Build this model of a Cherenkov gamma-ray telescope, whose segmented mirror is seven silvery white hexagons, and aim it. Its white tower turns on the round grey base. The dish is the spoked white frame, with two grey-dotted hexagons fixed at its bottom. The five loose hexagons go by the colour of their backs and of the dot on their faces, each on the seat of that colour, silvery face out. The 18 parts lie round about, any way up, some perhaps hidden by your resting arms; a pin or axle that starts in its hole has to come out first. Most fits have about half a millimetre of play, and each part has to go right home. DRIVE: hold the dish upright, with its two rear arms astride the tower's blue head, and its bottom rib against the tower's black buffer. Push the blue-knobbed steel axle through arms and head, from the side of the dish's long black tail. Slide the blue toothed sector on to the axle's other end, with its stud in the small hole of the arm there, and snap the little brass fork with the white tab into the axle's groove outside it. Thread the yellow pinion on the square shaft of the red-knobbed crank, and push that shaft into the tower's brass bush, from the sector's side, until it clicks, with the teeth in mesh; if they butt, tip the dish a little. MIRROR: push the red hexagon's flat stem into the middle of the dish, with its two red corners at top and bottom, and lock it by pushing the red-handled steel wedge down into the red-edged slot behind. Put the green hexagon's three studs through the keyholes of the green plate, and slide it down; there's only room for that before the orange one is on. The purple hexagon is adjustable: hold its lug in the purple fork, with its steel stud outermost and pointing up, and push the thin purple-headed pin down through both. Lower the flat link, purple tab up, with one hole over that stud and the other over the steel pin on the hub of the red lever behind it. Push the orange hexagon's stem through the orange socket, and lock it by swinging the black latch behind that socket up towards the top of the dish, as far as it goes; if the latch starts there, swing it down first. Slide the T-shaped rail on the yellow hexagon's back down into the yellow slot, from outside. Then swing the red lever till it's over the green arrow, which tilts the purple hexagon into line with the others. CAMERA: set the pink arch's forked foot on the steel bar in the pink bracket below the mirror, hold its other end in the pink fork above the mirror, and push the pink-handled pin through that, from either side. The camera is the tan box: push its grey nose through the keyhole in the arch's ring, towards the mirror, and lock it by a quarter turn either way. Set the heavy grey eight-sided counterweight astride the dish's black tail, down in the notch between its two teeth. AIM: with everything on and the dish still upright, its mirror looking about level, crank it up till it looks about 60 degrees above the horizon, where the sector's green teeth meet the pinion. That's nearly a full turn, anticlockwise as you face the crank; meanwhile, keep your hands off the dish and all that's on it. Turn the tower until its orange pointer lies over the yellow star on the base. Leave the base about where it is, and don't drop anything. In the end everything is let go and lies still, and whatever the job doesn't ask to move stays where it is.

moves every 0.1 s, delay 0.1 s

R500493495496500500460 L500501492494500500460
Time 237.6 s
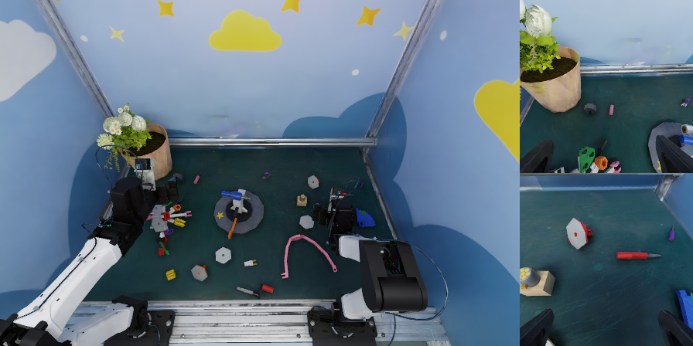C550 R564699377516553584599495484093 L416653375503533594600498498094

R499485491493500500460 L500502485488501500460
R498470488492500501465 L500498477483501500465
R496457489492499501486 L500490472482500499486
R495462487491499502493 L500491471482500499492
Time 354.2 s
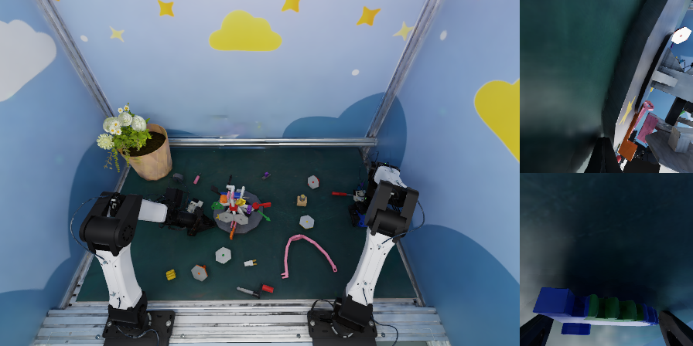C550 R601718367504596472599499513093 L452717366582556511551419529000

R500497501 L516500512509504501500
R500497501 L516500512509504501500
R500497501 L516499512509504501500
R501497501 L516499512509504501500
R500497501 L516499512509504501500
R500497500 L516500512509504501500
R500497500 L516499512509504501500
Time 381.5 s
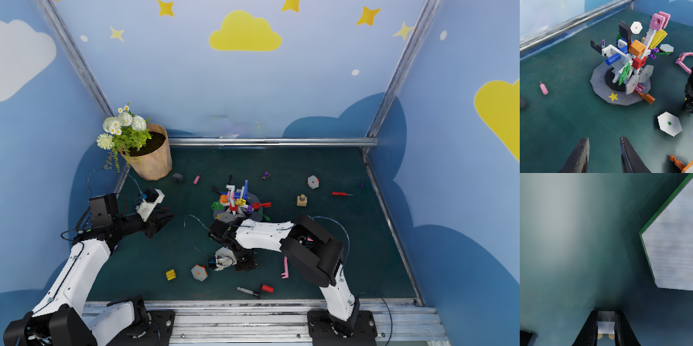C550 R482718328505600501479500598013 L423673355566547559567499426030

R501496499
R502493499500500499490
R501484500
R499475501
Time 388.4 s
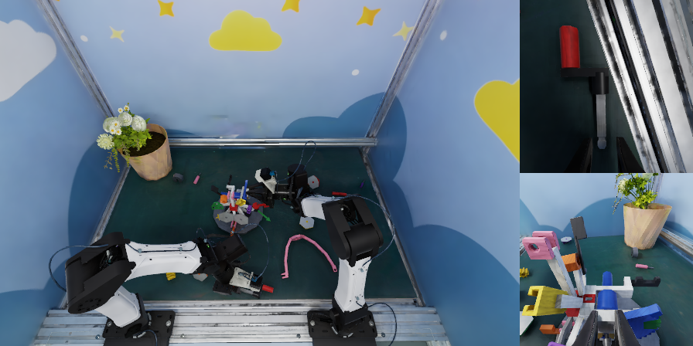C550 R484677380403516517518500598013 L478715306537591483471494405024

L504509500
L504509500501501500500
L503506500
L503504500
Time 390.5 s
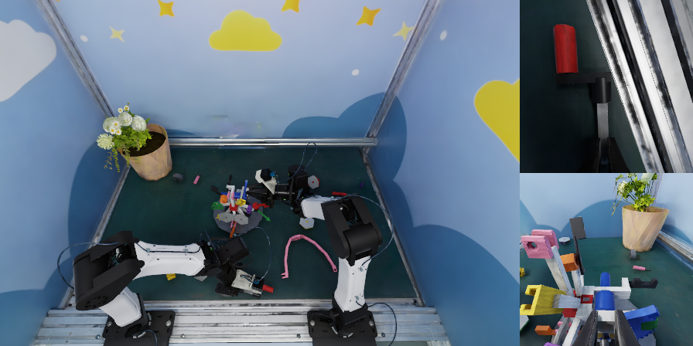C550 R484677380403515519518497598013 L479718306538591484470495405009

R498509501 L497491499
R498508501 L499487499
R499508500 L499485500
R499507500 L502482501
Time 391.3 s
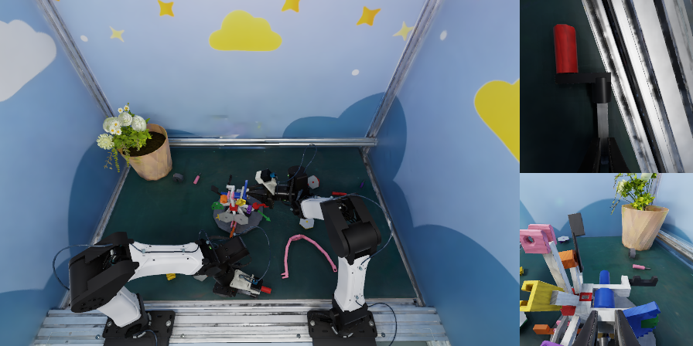C550 R484678381403515519519497598013 L478716305535592483470493405009

R499507500497500499490 L507485503501500497493
R498507500497500499490 L507486503501500497493
R498506500497500499490 L508486504502500496493
R499506500 L509486504502500496493
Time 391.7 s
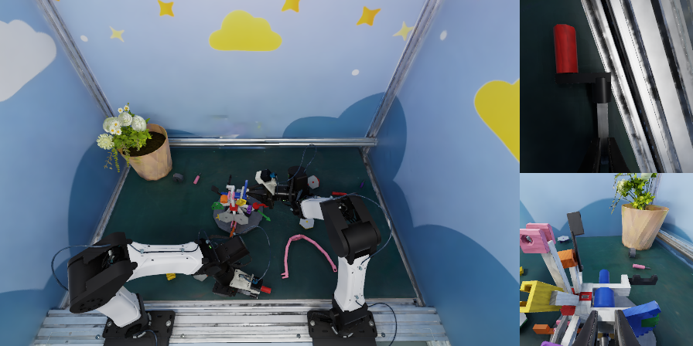C550 R484678381403515519519498598013 L477715305534592482470493405009

R499504501 L508487504502500496493
L505492502
L501497500
hold
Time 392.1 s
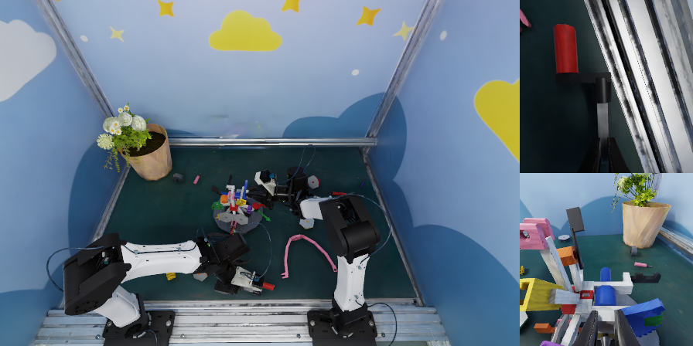C550 R483680380403516518519499598013 L480712306538591484470496405009

hold
hold
hold
hold
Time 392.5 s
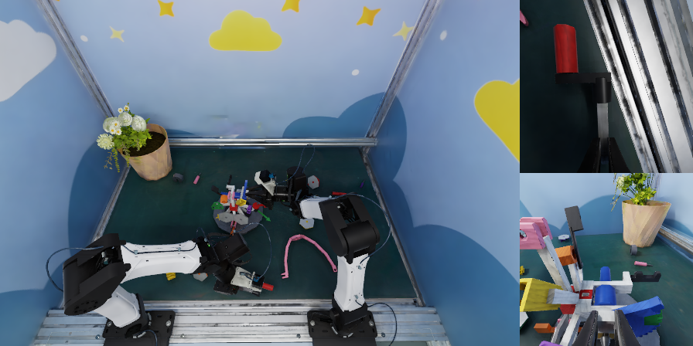C550 R483680381403516519519500598013 L479712306537592484470495405009

hold
R501502500501500501490
R501505500502499501490
R501506500
R500506499
R500505499
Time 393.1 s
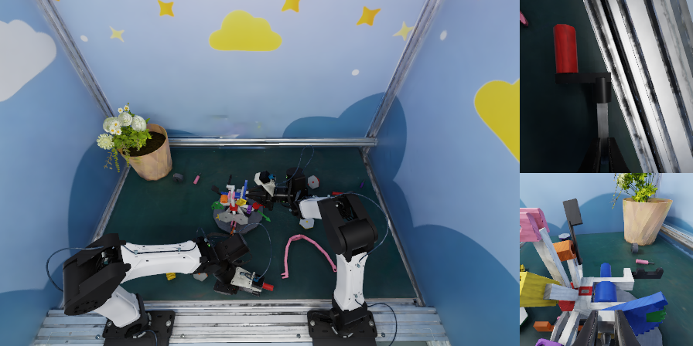C550 R483682381403517518518501598013 L479712306537592484470495405009

R501507499501499501490
R501508499
R501507499
R501507498
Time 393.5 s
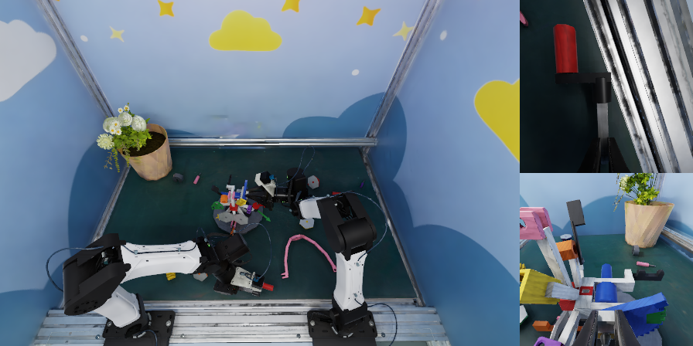C550 R483682380402515516516499599013 L479712306537592484470495405008

R501507499
R501507499
R501507499
R501507499
R501507499
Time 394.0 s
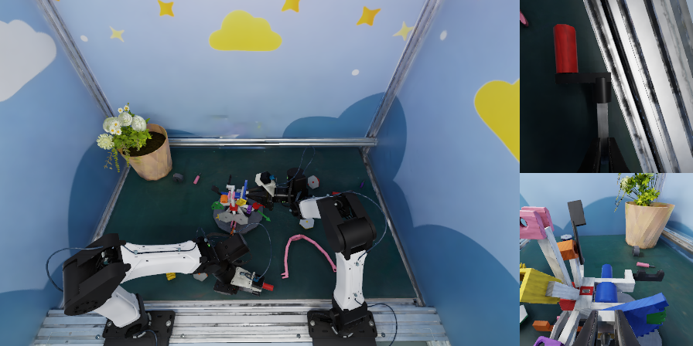C550 R483682380402514516516498599013 L479712306537591484470495405008

R501507499
R501507499
R501507500
R501507500497501499490
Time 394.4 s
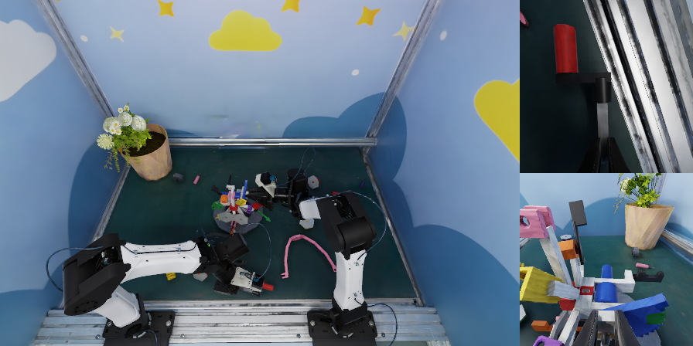C550 R483682380402514516516497599013 L479712306537591484470495405008

R501507500497501499490
R501506499497501499490
R501506499
R501505500
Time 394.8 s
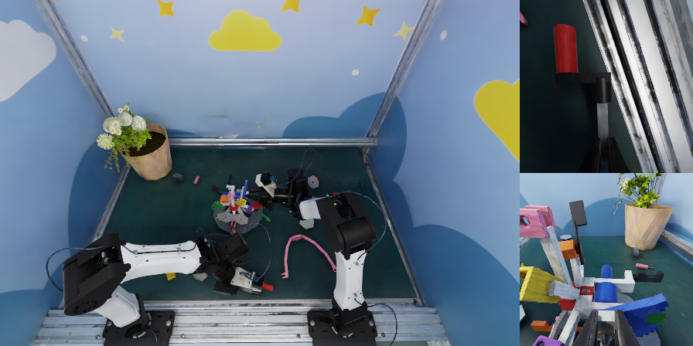C550 R483682380402513516516497599013 L479712306537592484470495405008

R501505500
R500505500
R500505500
R500505500
R501505500
R501505500
R501505500
R500505500
R500502499500500500490 L498493504505501500493
R500499499502499501490 L496486508510502499493
R501499500501499501514 L492479517521503498493
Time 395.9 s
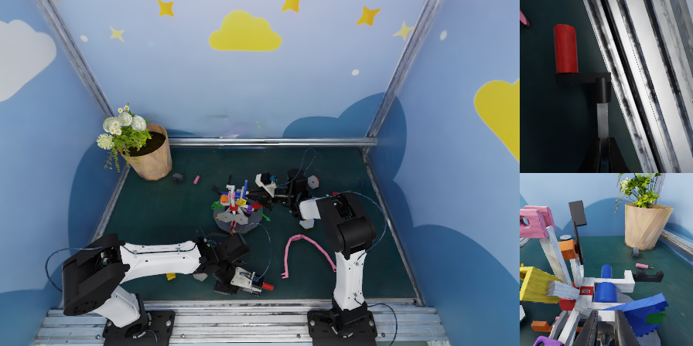C550 R483682380402513517516497599013 L479711306538591485470497405008

R500499500501499500509 L487476523529504498493
R499499499501499500507 L484476529537504497493
R499496497 L485474535542503496493
R503496496 L486472539545500495493
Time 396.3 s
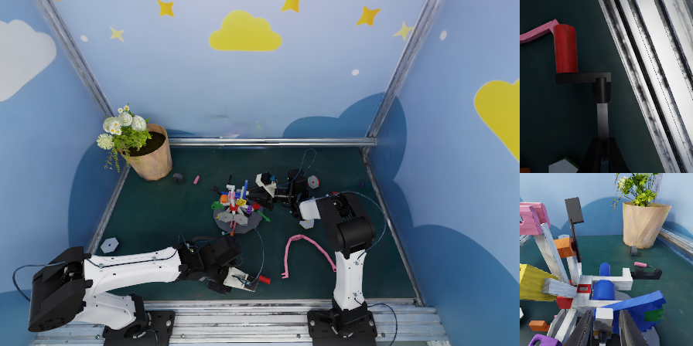C550 R484682381403513518518498598022 L476703311543590508467524409008

R507496495502497501500 L488469541546498493493
R514495493502497500500 L490467542546495492493
R522494491502497500500 L492465542545493490493
R527495483500497499514 L494467540541491490493
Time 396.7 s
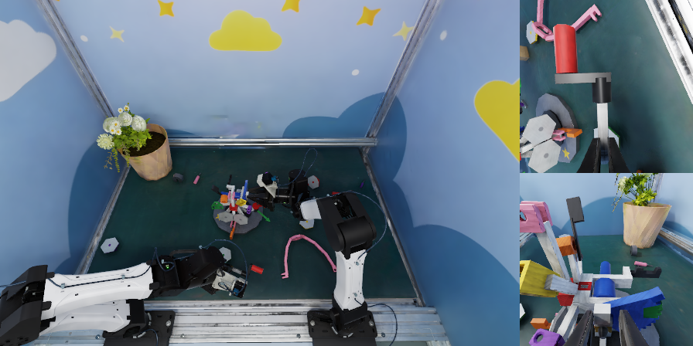C550 R486683381403514518518498598022 L471696319550576541469561427008

R528494475499496498514 L495468538537489490493
R526486458497494497509 L497473534530490491493
R524484442493492497500 L499477531525490492493
R519479431491490498500 L501483527518492494493
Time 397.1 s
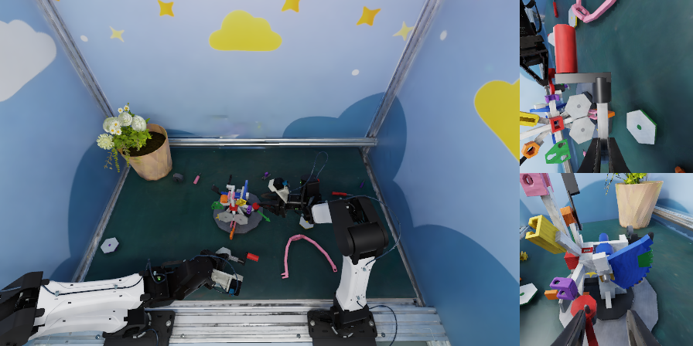C550 R497690372405526520523512596036 L468692327551554567477583450008

R517471434493491500500 L502489524513492496493
R514469436493492502500 L502492518509494497493
R510471435491492502500 L500493514506495497493
R502472441492492502500 L499492511505496497493
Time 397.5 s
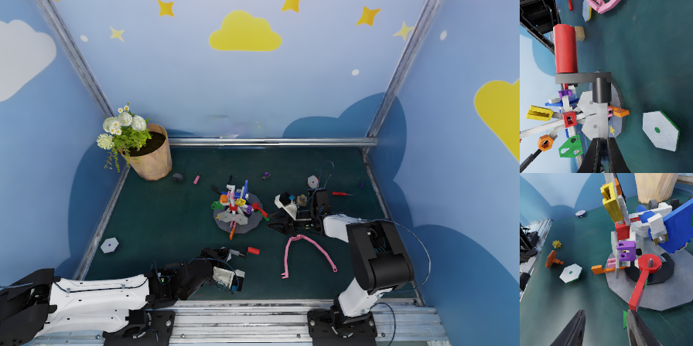C550 R503689354407534513523525594036 L469691330551548571480587456008

R497471448494493502500 L499492510504496498493
R485475455491495501500 L499494509504496499493
R475480460487497499500 L498495509503496499493
R469481476492498502500 L499496508502497499493
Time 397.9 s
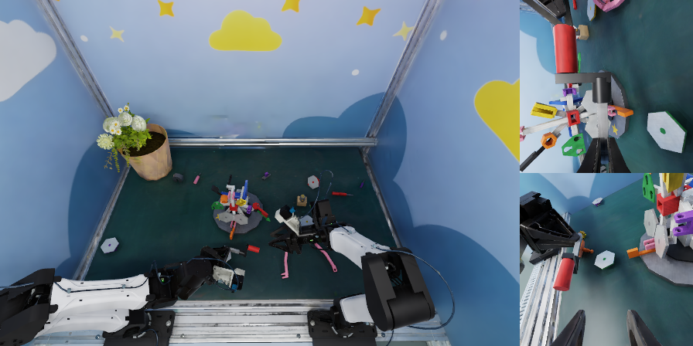C550 R501689334409541502520541589036 L469690332550546573482589458008

R467479492500500505500 L500497505
R471480502505500507500 L501498502
R473478506509499509500 L501498500
R481475509510499510500 L501498500
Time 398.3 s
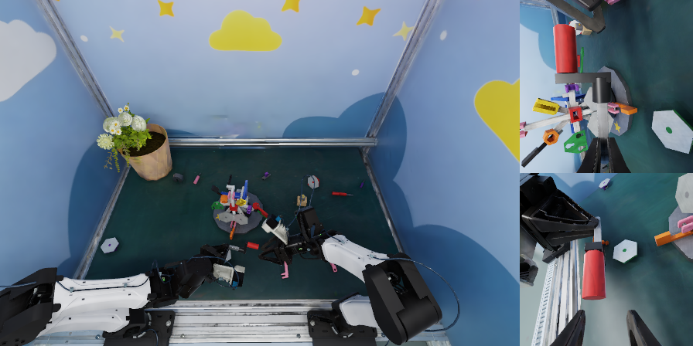C550 R495692329411545497522550584036 L468690333549545575483589458008

R486473509510498510500 L501498500
R489469510511498510500 L501498500
R490469509511497510500 L501498500
R490469508512497511500 L501498500
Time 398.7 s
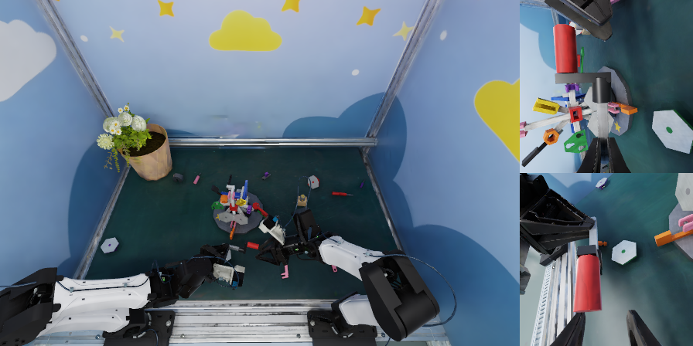C550 R493693329411546498524551583036 L468690333549545575483589458008

R490468508512496511500 L501498500
R490470507511496510500 L501498500
R492474504509496508500 L501498500
R494480504507497506500
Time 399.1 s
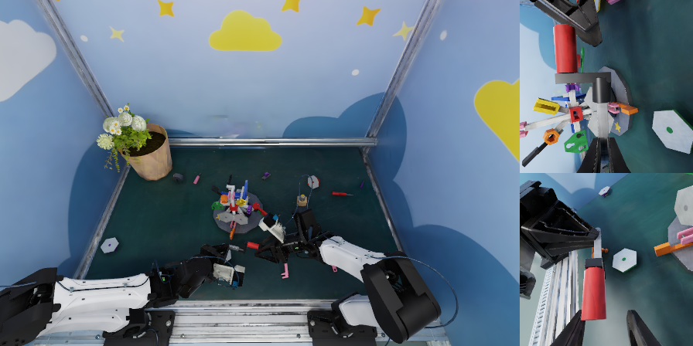C550 R492689330409542499521547586036 L468690333549544575483589458008

R497488502504498504500
R499496501
hold
hold
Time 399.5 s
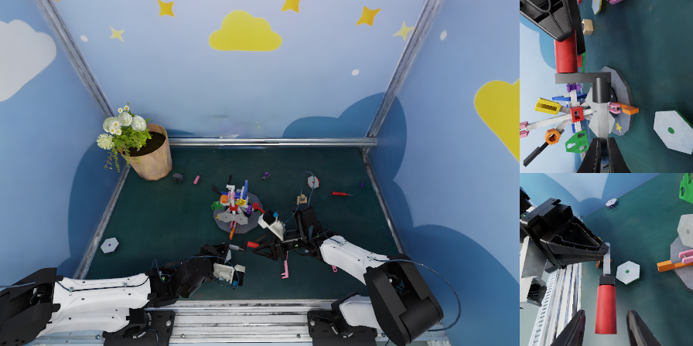C550 R490685331407537499516544588036 L468689333549544575483589458008

R501502501
R501502501
R500502501
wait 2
R501502500
R501502500
R500502500
R494503501500502500500
R487504503500503501500
R483507503
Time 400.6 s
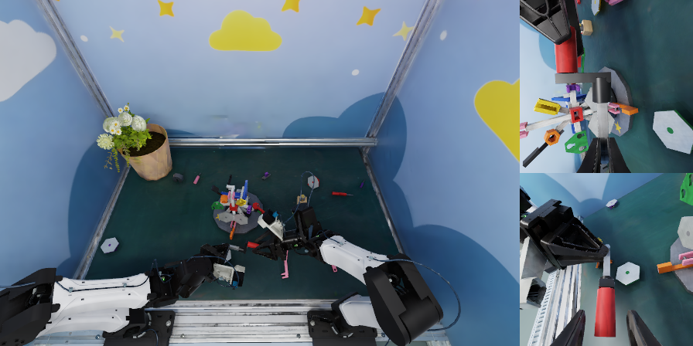C550 R489685331407537499516543589036 L468689333549545575483589458008

R484510502498503500500
R489510501498503499500
R491509500498503499500
R493508499499503499500
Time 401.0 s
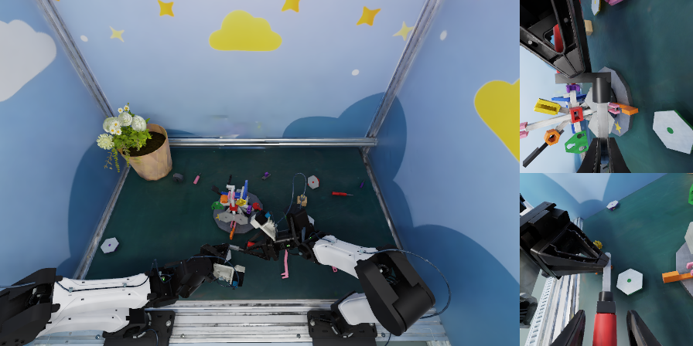C550 R484686332407536499516543589036 L468689333549545575483589458008

R493509499
R495509499498502499500
R496511498497502499500
R496511497497501499500
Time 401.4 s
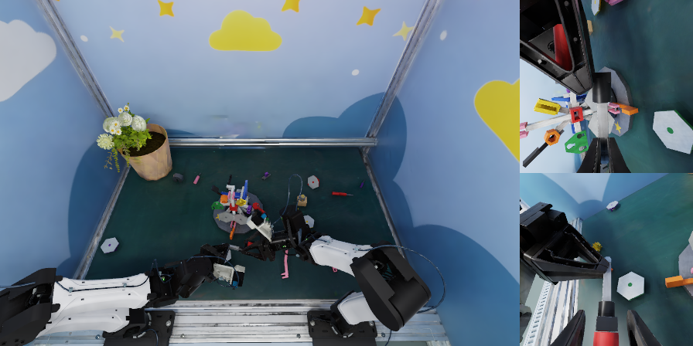C550 R481687332407536499516543589036 L468689333549545575483589458008

R496510496
R498508497
R500506498
R501506498
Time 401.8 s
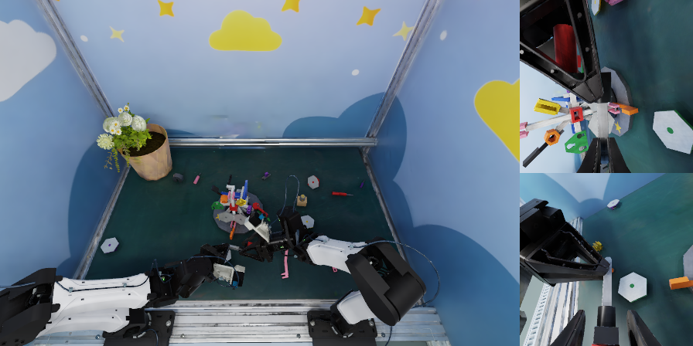C550 R480688331407536498515543589036 L468689333549545575483589458008

R502507498498502499500
R502507497498502499500
R502506498
R501504499
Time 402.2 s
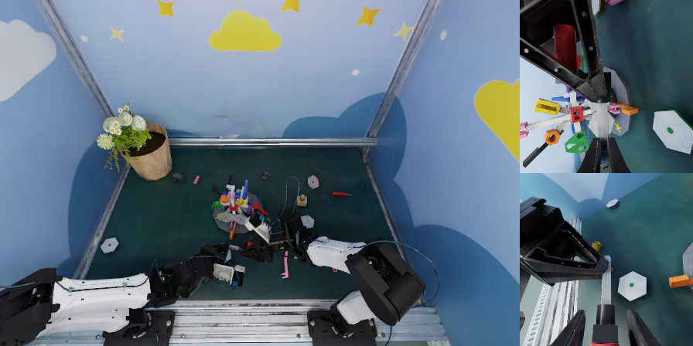C550 R480689331407536499516544588036 L468689333549545575483589458008

hold
hold
hold
hold
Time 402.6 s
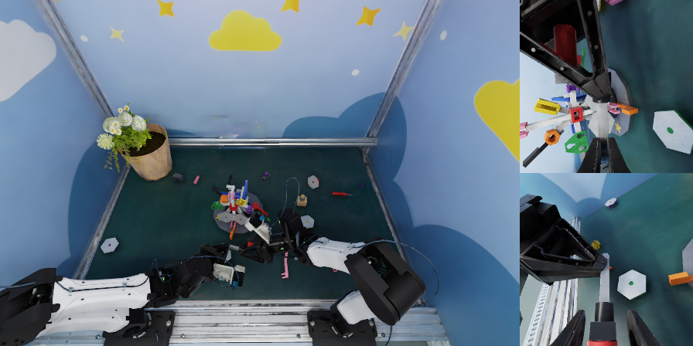C550 R480690331407537500517545588036 L468689333549545575483589458008

hold
R500500499500500500464
R500500499500500499464
R500500500500500499485
R500500501500500499486
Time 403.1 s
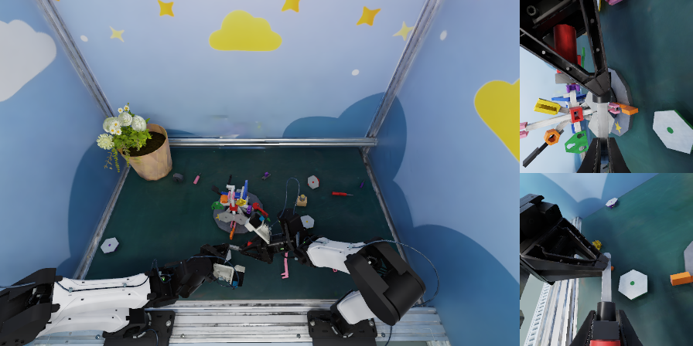C550 R480690330407536499517545588016 L468689333549545575483589458008

R500501501500500499486
hold
hold
hold
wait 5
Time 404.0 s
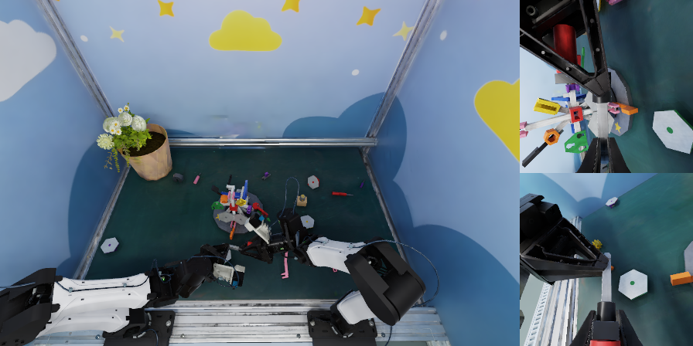C550 R480690331407537499517545588016 L468689333549545575483589458008

L501500500501500500514
L501500500501500500513
L501500500501500500511
R499496500
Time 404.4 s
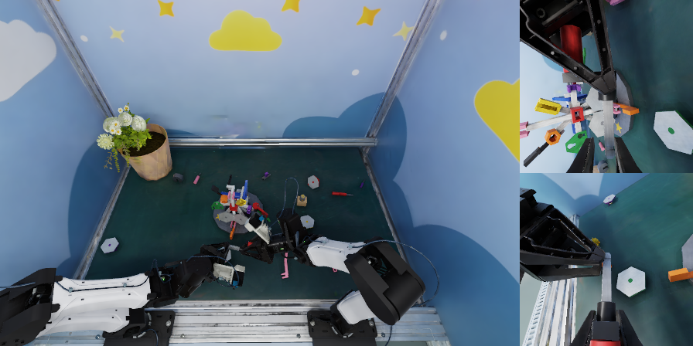C550 R480691331408539500518545587016 L468689333549544575483589458020

R499496500
R499496500
R499496499
R499496499
R499496500 L493501496499498501500
R499496499 L488501491499498503500
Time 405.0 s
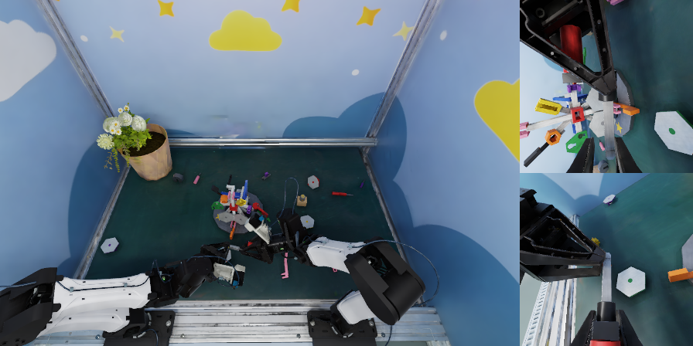C550 R480691331408539500518545587016 L468689333549544575483590459020

R499497499 L481498480498498504500
R500498500 L475497470497499505500
L469504477493497508531
L463514489490494513531
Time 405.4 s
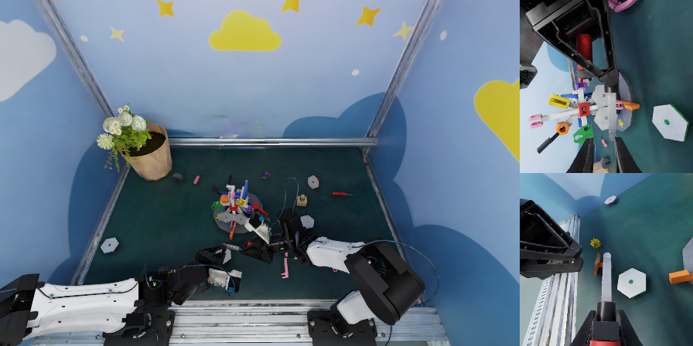C550 R480690331407538499517545588016 L466684327551542575484590460028

L454529502482489519516
L447537507475487521500
L440540505468484519500
L437542497463484516500
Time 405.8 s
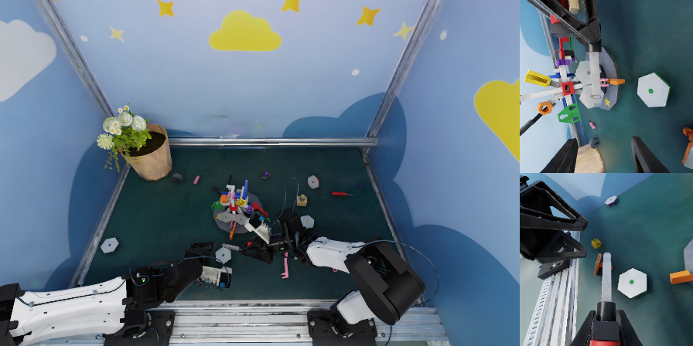C550 R480690331407538499517545588016 L454688330536557574480582447051

L439540486460483511500
L441538477458483507500
L448533468457482502500
L453528462458481498500
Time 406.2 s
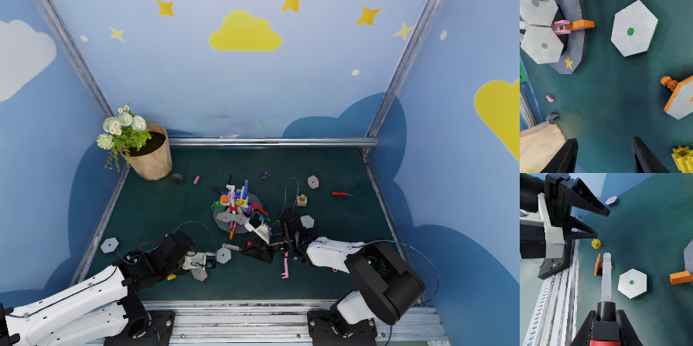C550 R480690331407537499517545588016 L435695334513580559491560421051

L462522457459480493500
L468518455461479490500
L478513457465480488500
L486510459469481486500
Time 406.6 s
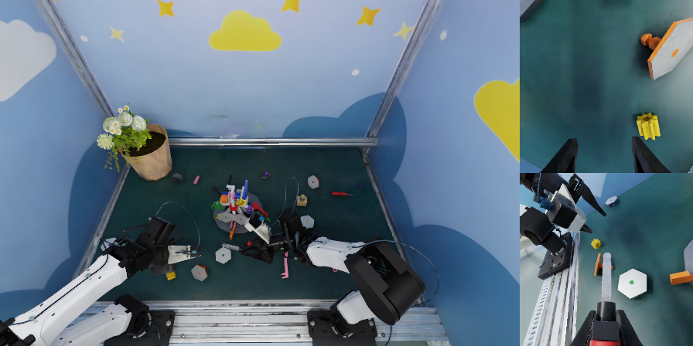C550 R480690331407537499517545588016 L421700329506594534516533407051

L493508463475485487500
L497507467478487488500
L501508470482491490500
L502509473484493492500
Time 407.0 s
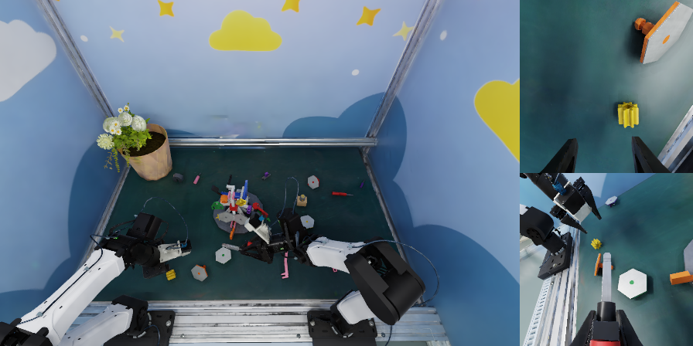C550 R480690331407537499517545588016 L416702324511598518536513408051

L504507476488496493500
L504507477489498495500
L504507477489499496500
L503507477489499496500
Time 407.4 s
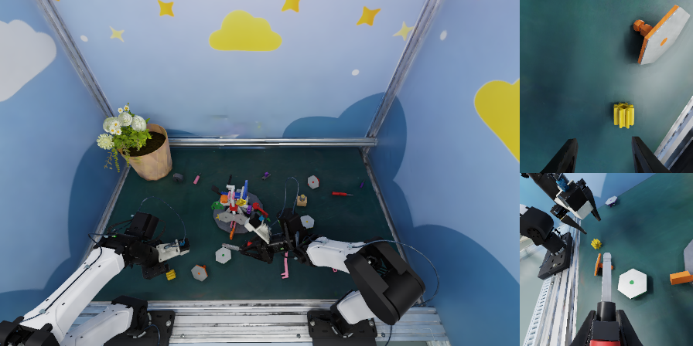C550 R480690331407537499517545588016 L417703323514598517539511408051

L503507477489499497500
L503507477489499497500
L502506479490499498500
L501504483492499498500
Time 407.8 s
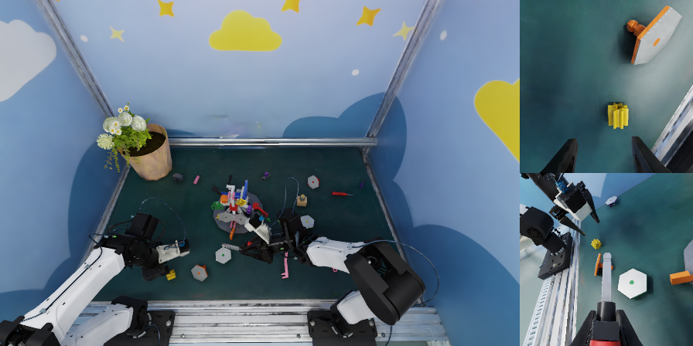C550 R480690331407537499517545588016 L417703321516598513539506408051

L501502489495500499500
L500501494
L500501498
hold
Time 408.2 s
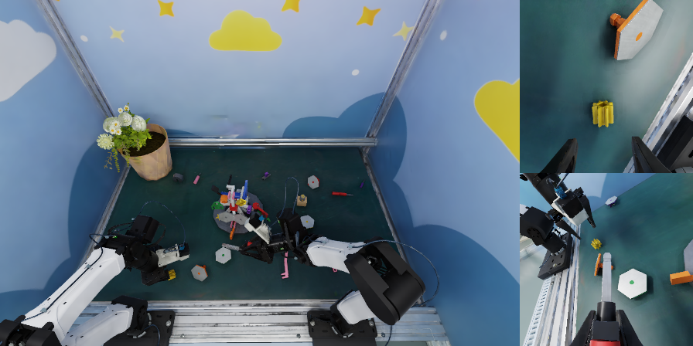C550 R480690331407537499517545588016 L418704317517598507540500408051

hold
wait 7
L502510506502499500500
L504518509503499500500
L504519510503499500500
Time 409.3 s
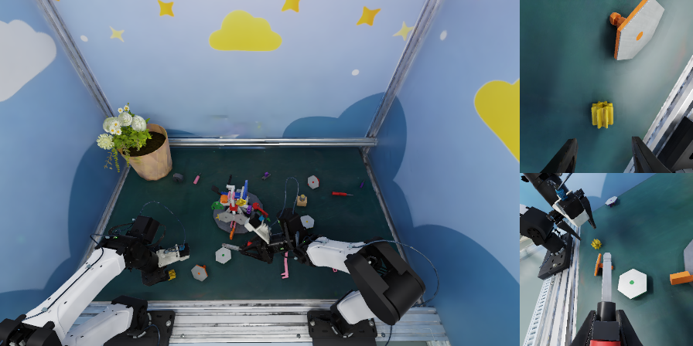C550 R480690331407537499517545588015 L418707317517598507541499409051

L504516511504499500500
L504513511504499500500
L503511508503500501500
L502510506
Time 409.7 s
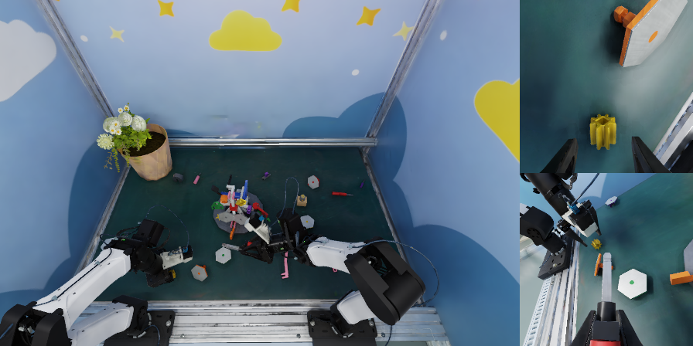C550 R480690331407537499517545588015 L419712318517598507541500409051

L502509506
L501509505
L500507505
L500506504501500501500
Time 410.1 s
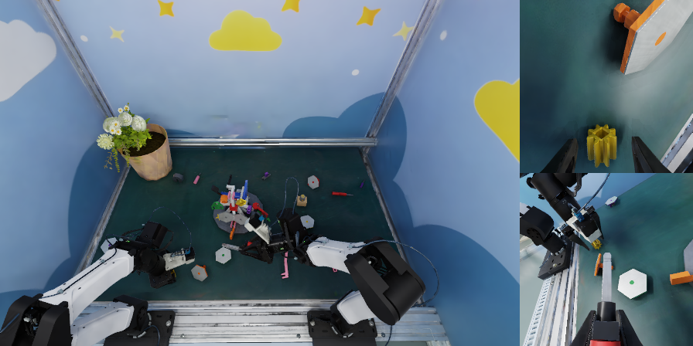C550 R480690331407537499517545588015 L420715318517598507541500409051

L499507503
L499507501
L499505501
L500502502
